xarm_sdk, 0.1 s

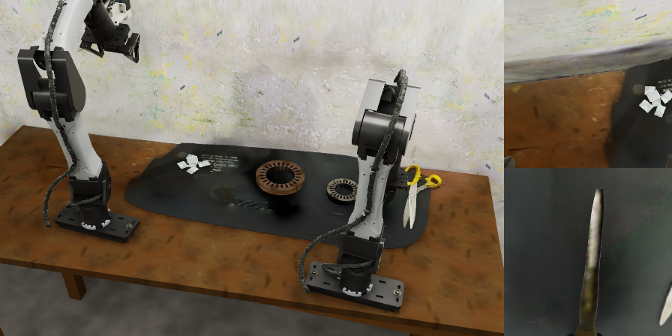R 238 -328 42, -6 -1 -100, 11 -99 1, 13. L 277 357 314, 46 1 -89, 1 -100 -1, 93. Camera -767 -338 905, 75 25 -61, 31 -95 0
right.set_servo_cartesian([238.0, -328.3, 42.4, 179.5, 3.3, 6.3])
right.set_gripper_position(114)
left.set_servo_cartesian([276.9, 357.4, 313.8, -179.4, -27.3, 0.3])
left.set_gripper_position(850)

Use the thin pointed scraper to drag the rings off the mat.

right.set_servo_cartesian([258.2, -287.2, 96.9, 186.1, -14.9, 7.7])
right.set_gripper_position(0)
